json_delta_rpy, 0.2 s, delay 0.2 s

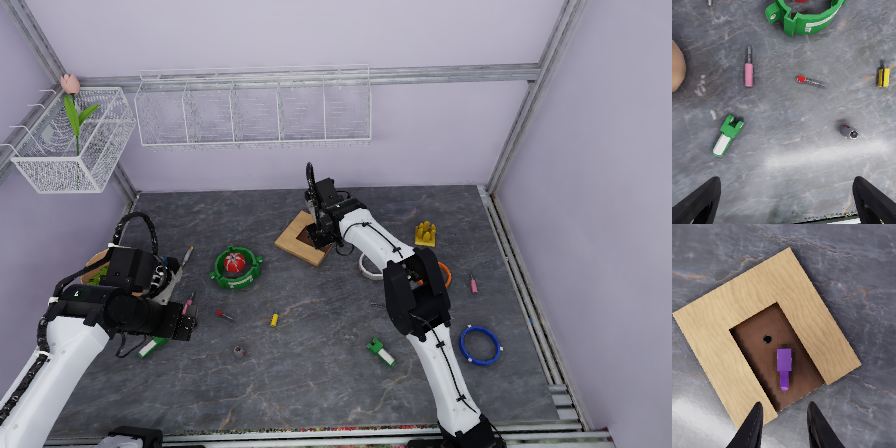R 518 -35 65, 44 22 -87, 46 -89 1, 33. L 236 269 161, 33 -6 -94, -17 -99 0, 93. Camera -106 -60 888, 63 -1 -78, -2 -100 -1

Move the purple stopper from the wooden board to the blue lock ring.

{"right": {"position": {"x": 0.3, "y": 0.4, "z": 0.1}, "grip": 0.34}}
